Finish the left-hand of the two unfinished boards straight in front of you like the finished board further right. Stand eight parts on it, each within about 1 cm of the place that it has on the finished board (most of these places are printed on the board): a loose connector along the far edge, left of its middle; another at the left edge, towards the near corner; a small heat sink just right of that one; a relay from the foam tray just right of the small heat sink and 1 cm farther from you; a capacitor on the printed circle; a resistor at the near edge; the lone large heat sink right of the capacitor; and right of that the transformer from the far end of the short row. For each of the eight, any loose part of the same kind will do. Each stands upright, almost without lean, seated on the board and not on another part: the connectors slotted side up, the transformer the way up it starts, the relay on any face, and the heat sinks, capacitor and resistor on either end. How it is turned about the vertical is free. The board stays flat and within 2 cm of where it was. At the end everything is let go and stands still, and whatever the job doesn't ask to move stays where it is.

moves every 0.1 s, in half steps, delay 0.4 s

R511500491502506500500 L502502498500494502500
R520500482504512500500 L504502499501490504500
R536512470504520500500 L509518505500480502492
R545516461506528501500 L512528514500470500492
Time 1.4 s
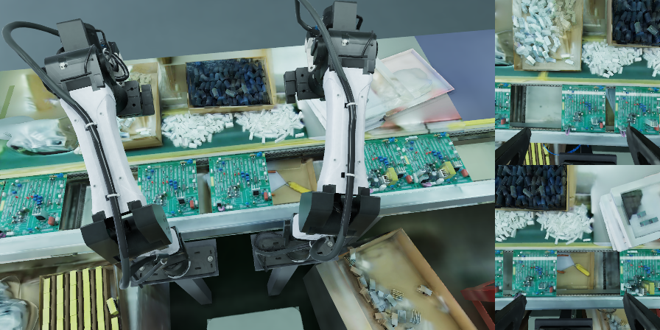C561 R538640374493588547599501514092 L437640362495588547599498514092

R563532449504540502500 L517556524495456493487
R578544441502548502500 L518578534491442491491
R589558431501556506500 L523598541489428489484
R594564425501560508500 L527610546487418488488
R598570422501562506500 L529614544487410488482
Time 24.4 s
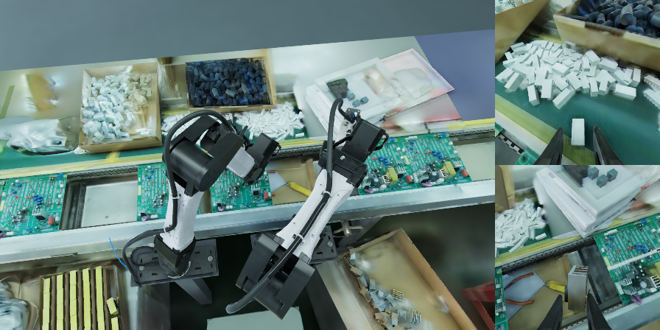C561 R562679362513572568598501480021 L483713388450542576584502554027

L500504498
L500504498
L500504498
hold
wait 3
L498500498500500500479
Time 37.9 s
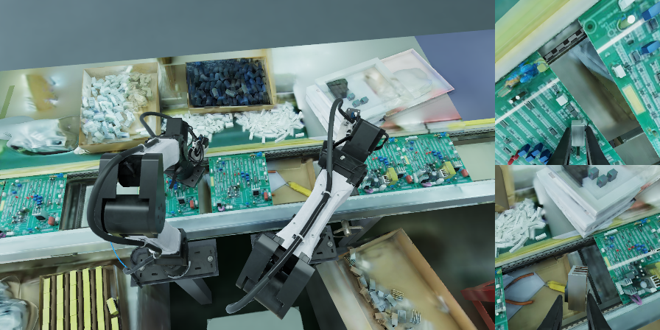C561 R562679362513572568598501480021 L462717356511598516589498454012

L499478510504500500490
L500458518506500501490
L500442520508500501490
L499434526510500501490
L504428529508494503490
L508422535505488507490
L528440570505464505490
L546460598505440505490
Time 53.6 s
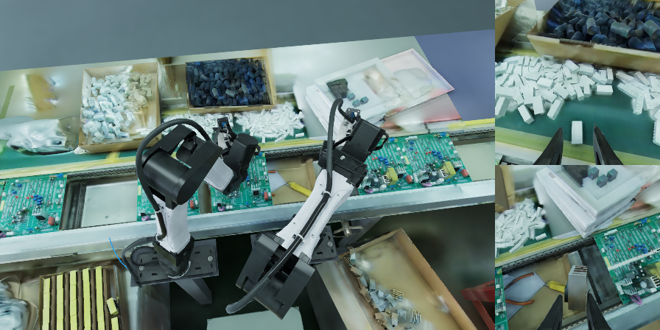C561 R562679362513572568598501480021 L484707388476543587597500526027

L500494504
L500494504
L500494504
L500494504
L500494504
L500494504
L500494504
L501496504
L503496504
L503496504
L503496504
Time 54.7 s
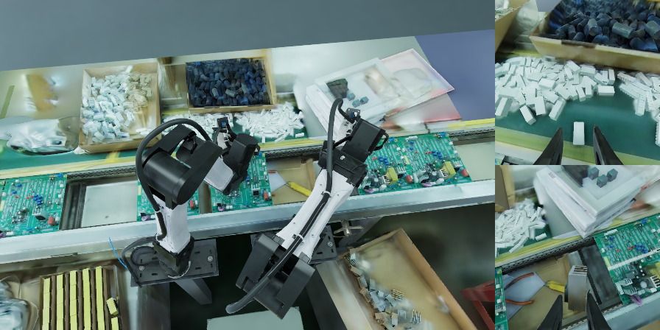C561 R562679362513572568598501480021 L483707388475543587596501527027

L503494504
L503496504
L503496504
L503496504
L503494504
L503494504
L503494504
L502500502
L502506500
L498514498498500500500
L497518494
L495518493
L495520493
L495524491
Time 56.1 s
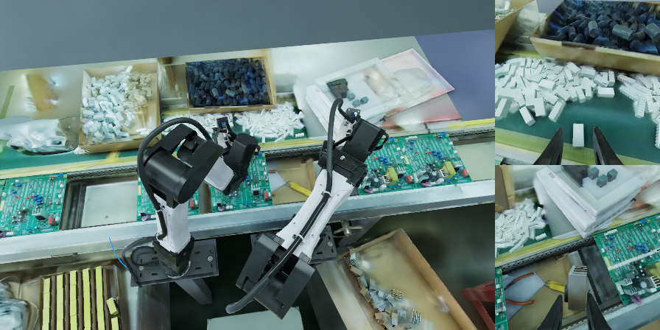C561 R562679362513572568598501480021 L483707388475542587596500527027

L491528489
L492530487494500501500
L490526485494500501500
L493520491
L498514498498500500500
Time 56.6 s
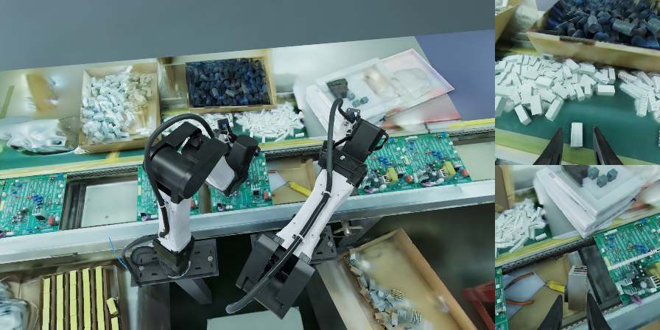C561 R562679362513572568598501480021 L483709389475541588596500527027

L502512502
L502508502
hold
hold
hold
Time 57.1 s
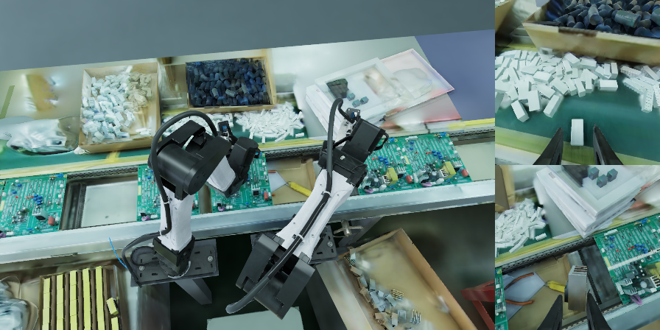C561 R562679362513572568598501480021 L483712389475543587596501527027

hold
hold
L500502500
L498502500
hold
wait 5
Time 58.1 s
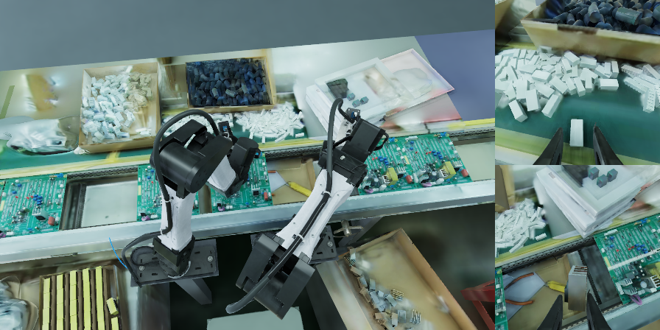C561 R562679362513572568598501480021 L483712389475543587596501527027

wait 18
L500502498
L500506498
L500506500
L500506500
hold
hold
hold
hold
L502500500502500500479
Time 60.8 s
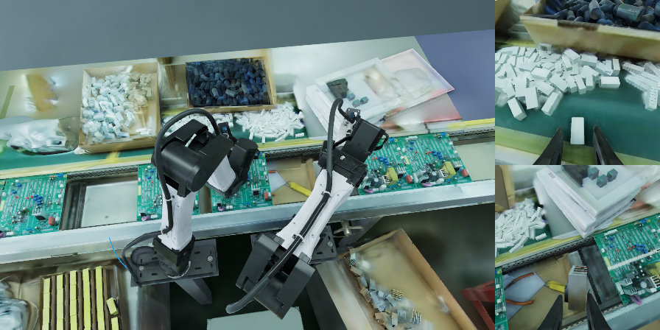C561 R562679362513572568598501480021 L483713389475543587596501527027

L502500500502500498479
L500500500500500500491
L500500498500500500495
L500500498500500500495
L500500498500500500495
L500486498
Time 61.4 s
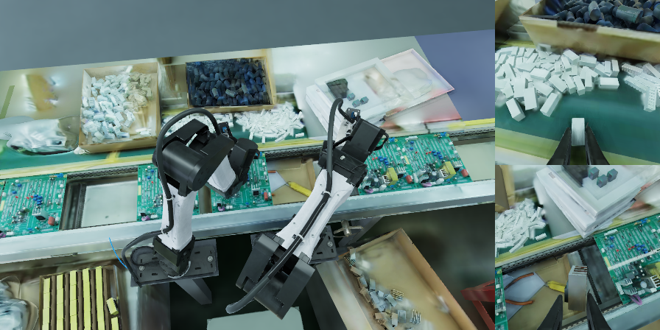C561 R562679362513572568598501480021 L483713389475542587596500527012

L500470500
L500454500
L504440502
L498426498503500492490
L493420491499500490490
L480432469482500482490
L466450449463502477490
L460458436451504472490
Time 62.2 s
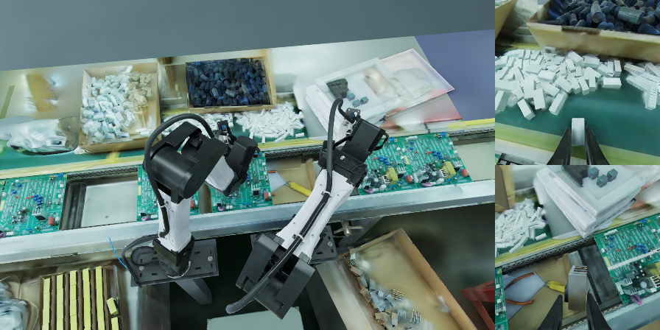C561 R562679362513572568598501480021 L482710387474545585596504527012

L468458437448508467490
L472460436446510463490
L474464434444512463490
L474470430440516464490
L473474428438518466490
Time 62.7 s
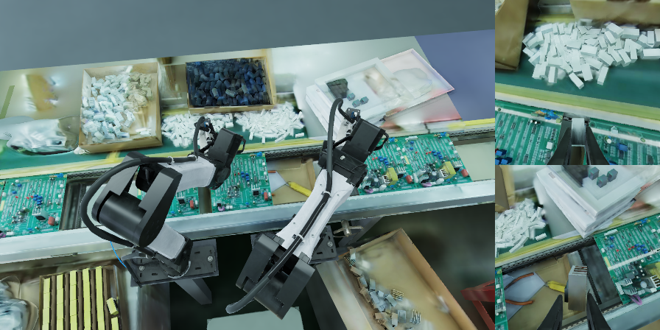C561 R562679362513572568598501480021 L470705372473571565595511528012

L470472430440520466490
L468472434441520468490
L467474439445522469490
L465476445451522472490
L461478455456522478490
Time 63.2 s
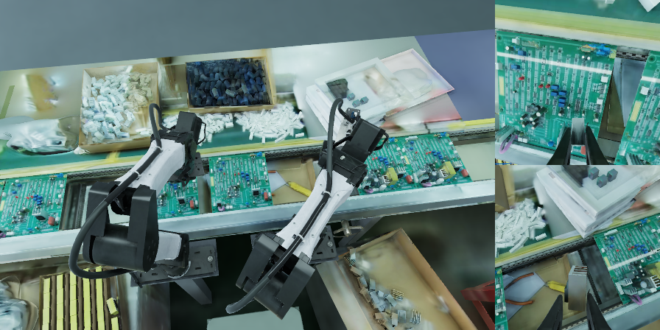C561 R562679362513572568598501480021 L455703349488599512596508526012

L457482460459522487490
L463486473465520490490
L466490482469518492490
L472512482482514496490
L474534479494512499490
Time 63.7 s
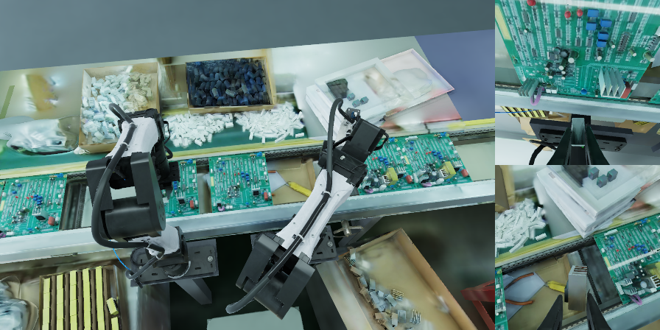C561 R562679362513572568598501480021 L447701334503596472598503521012

L488540482500508498490
L502538484497504492490
L502524502501502494490
L501512510505502495490
L501502510
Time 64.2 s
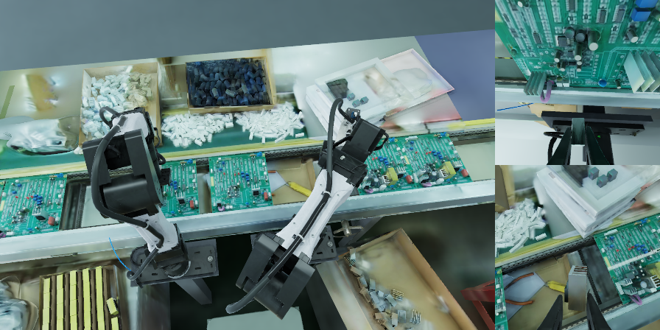C561 R562679362513572568598501480021 L442704329506590457599501515012

L501500504
L504498502
L504498502
L504498502
L504498502
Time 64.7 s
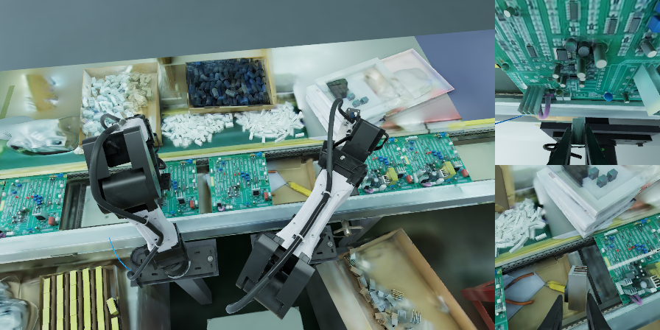C561 R562679362513572568598501480021 L441709329506591458599500514012

L504498502
L504498502
hold
hold
hold
hold
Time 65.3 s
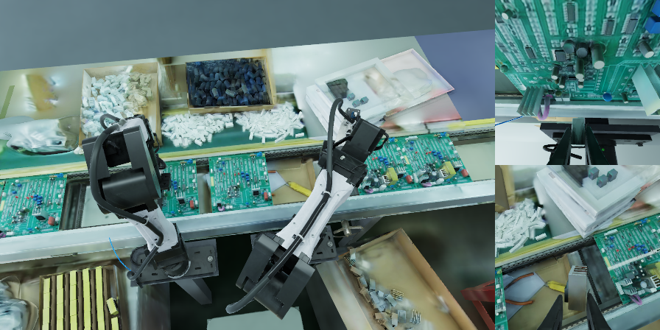C561 R562679362513572568598501480021 L442709329507591458599498514012

L500502502
L500508500
L500514500
L500518496
L501520492
L503520492
L501520492
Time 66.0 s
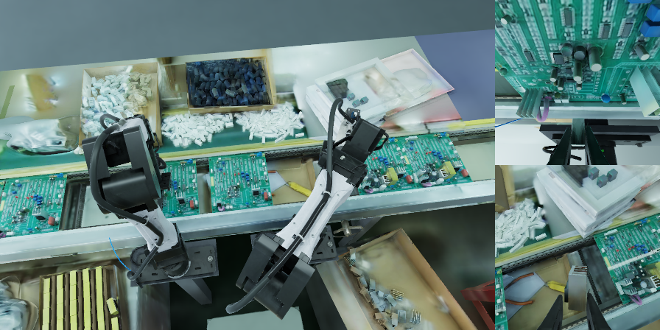C561 R562679362513572568598501480021 L442709330507591460599498514012

L501520492
L503516492
L503512492
L503512494
L503510494
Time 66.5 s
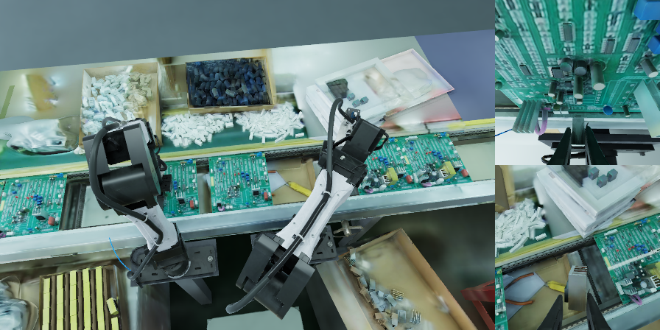C561 R562679362513572568598501480021 L441713330507591460599498514012

L503508492
L503504492
L503504494
L501504494
L501504494
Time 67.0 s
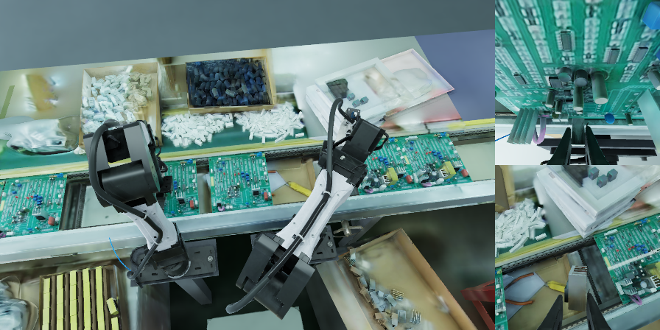C561 R562679362513572568598501480021 L441715330507591460599498514012

L503504494
L503504494
L501504494
L501504494
L503504494
L503504494
L501504494
L501504494
L503504494
L503504494
L501504494
L501504494
L503504494
L503504494
L501504494
L501504494
L503504494
L503504494
L503504494
L501504494
L501504494
L501504494
L500504496
L500502496
L500502496
L500502496
L500502496
L500502496
L500502496
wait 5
L500500500500500502514
L500500500500500502507
hold
hold
hold
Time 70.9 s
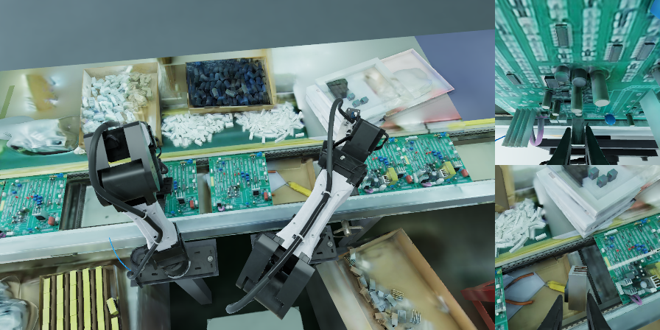C561 R562679362513572568598501480021 L442715329508591459599498514013

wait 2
R484500500502492502490 L497486508502500502500
R468498498505486505490 L494472513506500503500
R446498497509474505490 L494462515506500503500
R430500499511466505490 L493456521510500503500
R405504498513452508490 L491444523512500503500
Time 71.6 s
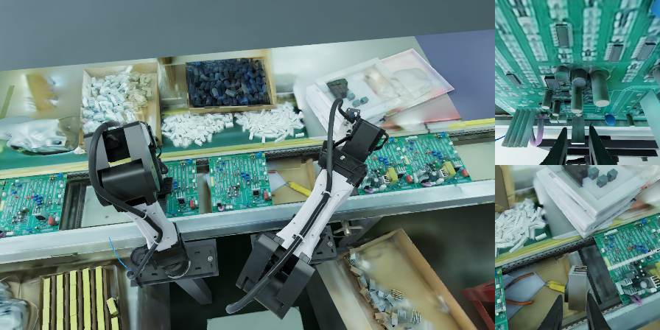C561 R562679362513572568598501480021 L442715329508591459599498514019

R387506498515442510490 L494434519512500503500
R365500497521430511490 L495420526516502502500
R351496498527422509490 L498412532520502499500
R343496497529420512490 L502410547535504490505
R342498492526420515490 L509410558549508480505
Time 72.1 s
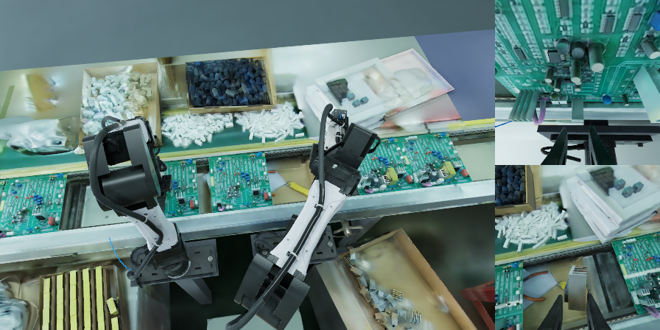C561 R551677362500567575600503497021 L442709328508590457599498514019

R344504487518422516490 L516406564560510471500
R347510483514424516490 L522402567563514466500
R349510481512424514490 L528404568563516464511
R353518480511424511490 L530406568563516464511
R357504484515426510490 L531410562561516465505
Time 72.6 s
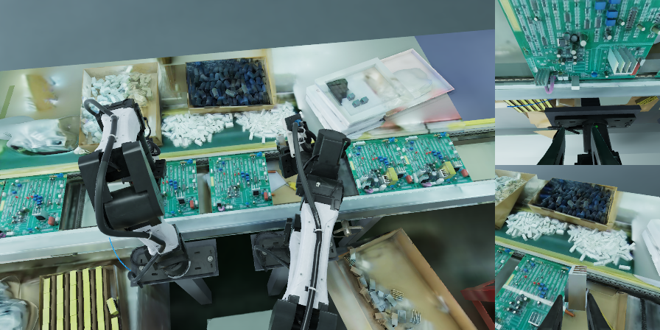C561 R521674363457549576587501549021 L442693334512595471599492513023

R361490487519428508490 L531410558559516467500
R371492482517432506490 L525414556560516473510
R381494483519434506490 L522418553561514477510
R399490485519440506490 L522434537553514478505
R411492485519444506490 L525448527547512480500
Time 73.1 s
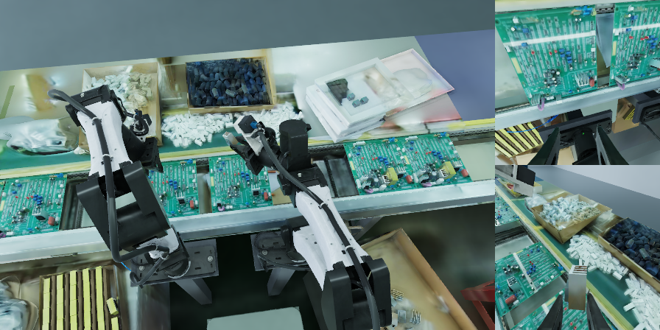C561 R489671362419533549550493586021 L445678345530595503595470501033

R430494483517454506490 L530462532545514481500
R439496484515462506490 L540472535545514481500
R462522485506478501490 L541492529533512480500
R477546489498492498490 L537504523525510479500
R489546493 L528508518517506480500
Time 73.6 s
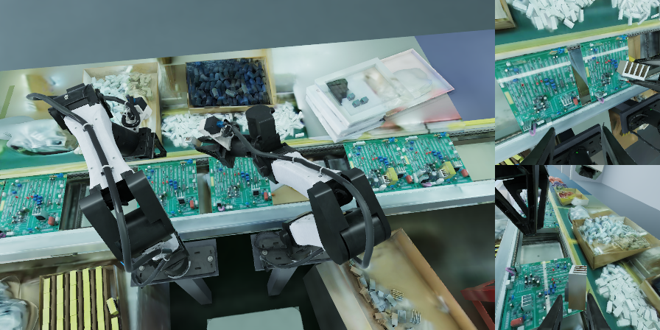C561 R467673361405527517514485598021 L448669351544586525590458487043

R495546491493500495490 L523506513510504481500
R499532494495502495490 L517498510508504487500
R500520496497502496490 L513494508507504491500
R500518496497502496490 L511490505507504493500
R500516496 L509490505507504495500
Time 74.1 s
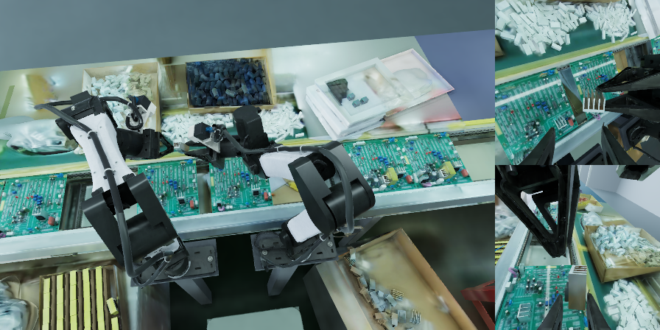C561 R461677359403525507503481598021 L452672356552578536585453478043

R500516496 L509490505507504495500
R502516496 L507492505507504495500
R502516496 L507492505507504495500
R502516496 L509490505506504497500
R502516496 L510490503506504497500
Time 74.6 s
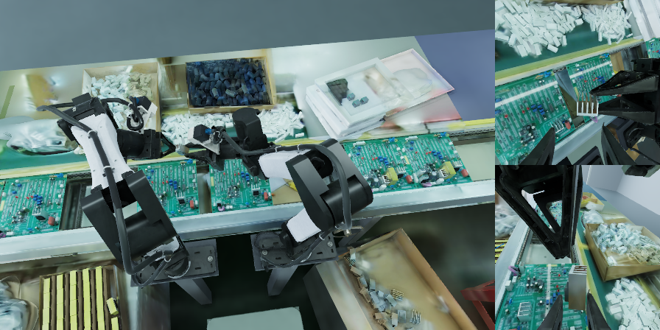C561 R461678359404525508503481598021 L453672356555576536584450478043

R502516496 L508490503506504497500
R500514496 L507490505506504497500
R500510498 L507490505506504497500
R500508498 L507490505506504497500
R500506498 L507490505506504497500
R500506500 L508490503506504497500
R500506500 L508490503506502497500
R500504500 L506492503
L506494503
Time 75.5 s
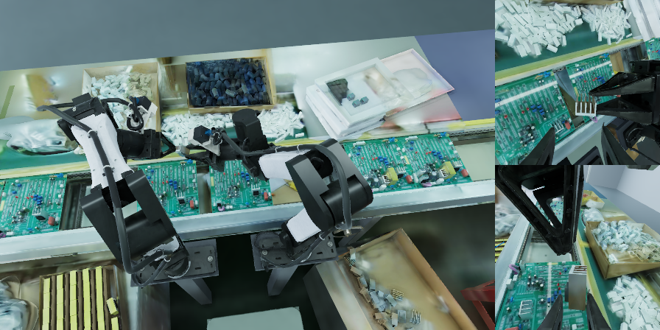C561 R461679358404526508503482598021 L453672356555576536584450477043

L504494502
L504494500
L504494500
L504494500
L504494500
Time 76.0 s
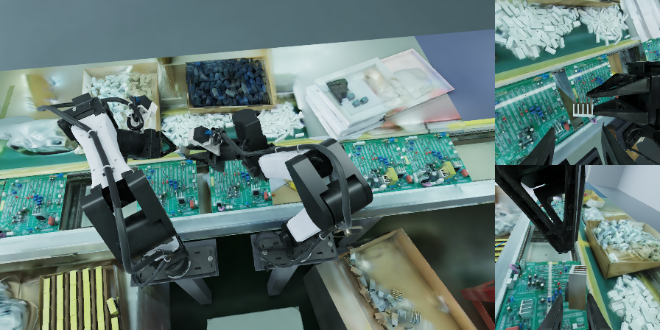C561 R461680358404527508503483598021 L453672357556574536583449476043

L504494500
L504494500
L504496500
L504496500
L502496500
hold
L506502501500502500500
L510506503
L510506503
L510508503499500496500
L512510503
L513512506497500496500
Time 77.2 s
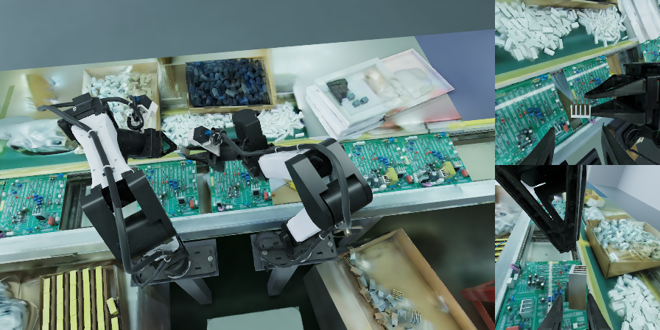C561 R461680358404527508503483598021 L454672357557574537582449475043

L516512504495500495500
L512510503495500495500
L510512503496498498500
L511516505498498502500
L510512503
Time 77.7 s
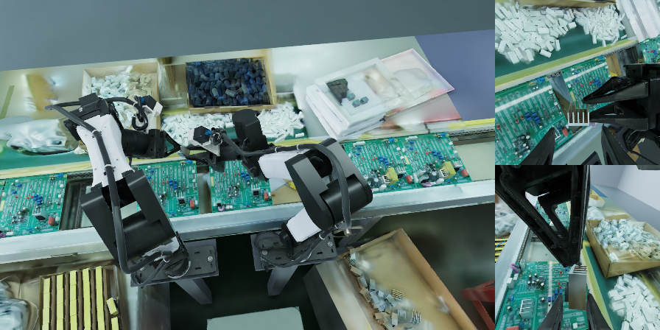C561 R461680358404527508503483598021 L456673358558573536581449473043

L508512501496496500500
L506512503496496498500
L506512501494498497500
L504506500
L502504500
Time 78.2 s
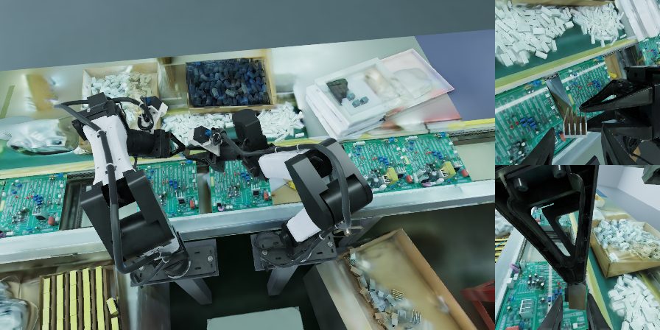C561 R461680358404527508503483598021 L458675359559573535581448473043

L502504500
L502504500
L502504500
L500504500
L500504500
L500504500
L500504500
L500504500
L500504500
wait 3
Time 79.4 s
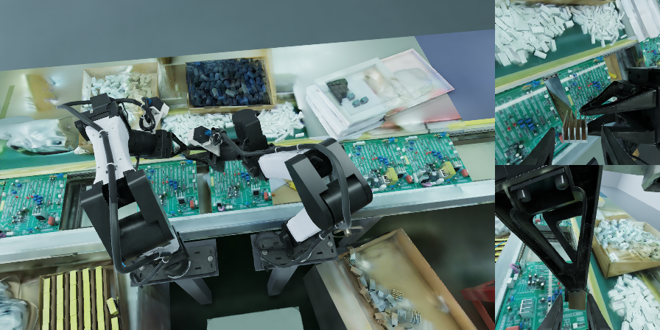C561 R461680358404527508503483598021 L459677359559573535581447474043

hold
L500502500500500500471
L500500500500500500471
L500502500500500500486
L504498499500500498491
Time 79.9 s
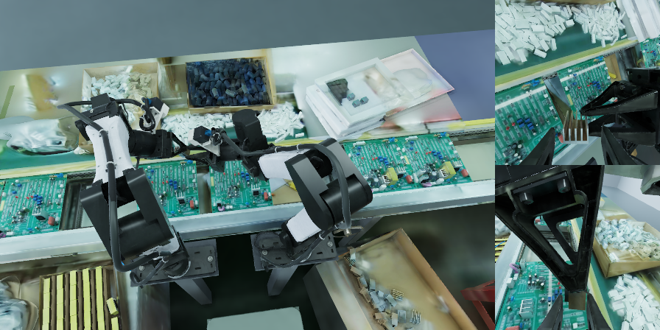C561 R461680358404527508503483598021 L459677359559573535581447475043

L504498499500500498491
L504498499500500498491
R500500500500500500515 L504498499
R500500500500500502515 L504498499
R500500500500500502510 L504498500
hold
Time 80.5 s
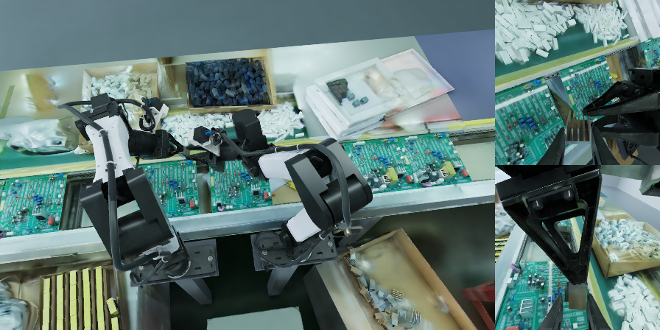C561 R461680358404527508503483598021 L458677360558574535581447475023

hold
hold
R511494493500498500500
R524488489500496502500
R544480487 L489500493501496506490
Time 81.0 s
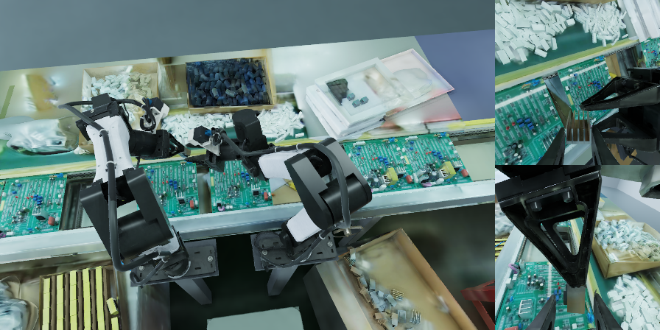C561 R461680359404527508503482598034 L459677360559573534581447475023

R560470487505496505500 L478502485500492514490
R564476500504508502500 L467510472497486524490
R561484510502518502500 L461516461494480532490
R553496525496536500500 L446530445487470541490
R546506534490550499500 L436540434482464546490
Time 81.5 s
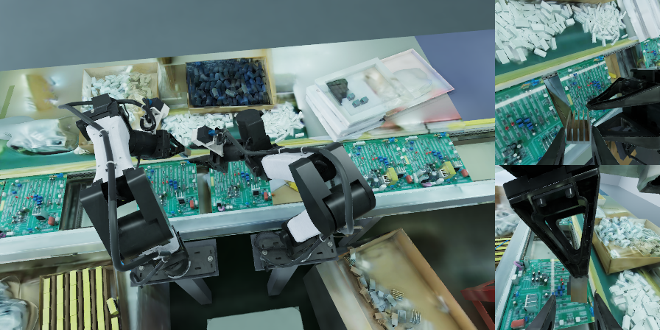C561 R466679358404528508504486599034 L459678359559573534581447475023

R546516548482566496500 L425546424479458554490
R551522559474578495500 L419548419477456558490
R559530564470586494500 L423544426477458556490
R563534564470588494500 L428542433477460554490
R563526574470592494500 L434536445480464548490
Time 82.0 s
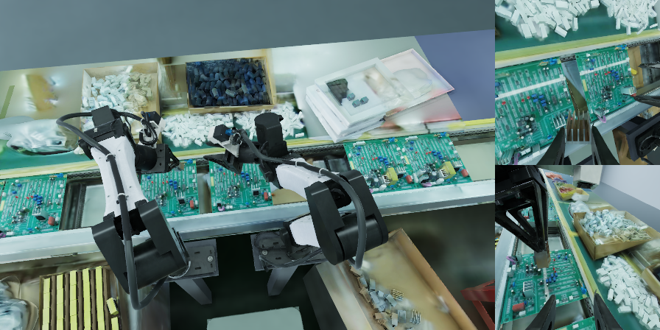C561 R474679360407529523520486597034 L455682350540584537591461488023

R562514582474592495500 L439532452482468544490
R564506583478594495492 L452538466490478531490
R566498585484596496492 L461546473494486517490
R569502577484594496495 L478548483495492509490
R572504571484594496500 L487546490493496505490
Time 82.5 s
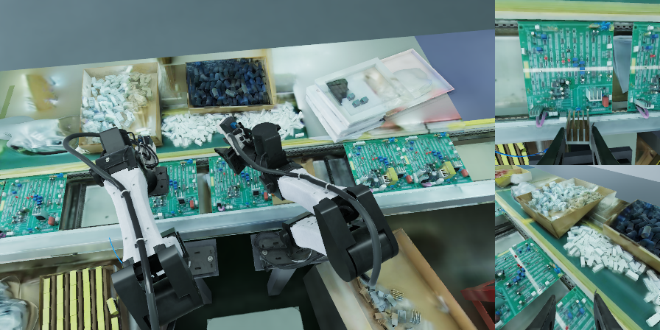C561 R483686370429542557562500578034 L445690337507595531599489511023

R566500565488588499500 L491532493495498505490
R559494560492582499500 L491524495496496503490
R546492550496572500500 L491512495497496506490
R535492541498564500500 L488506497497496506490
R532494538500552500500 L488502497497496506490
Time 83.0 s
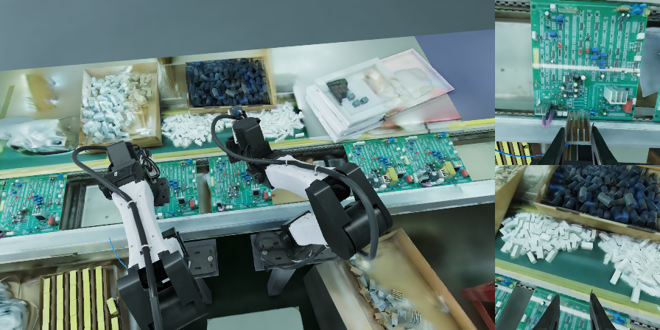C561 R493693382469559575593503536026 L442699334500595530598495517023

R532496538502544500500 L488500499497498506490
R528518532502526500500 L488500499497498506490
R527542526500514502500 L488500499497496506490
R530544522502512500500 L488500499499496506490
R537546513499514496500 L488500499499496506490
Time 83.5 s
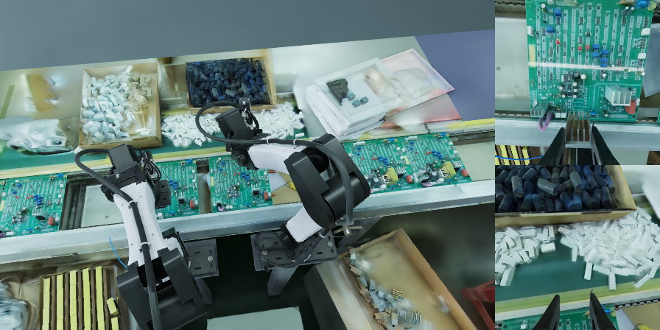C561 R500698389501567574600499499026 L443701334500596529598495517023

R529532508500512496500 L488500499499498506490
R525518507502512498500 L488500499497498506490
R524508505502510498500 L488500499497498506490
R524504505502510496500 L488500499499496506490
R522500505502510496500 L488500499499496506490
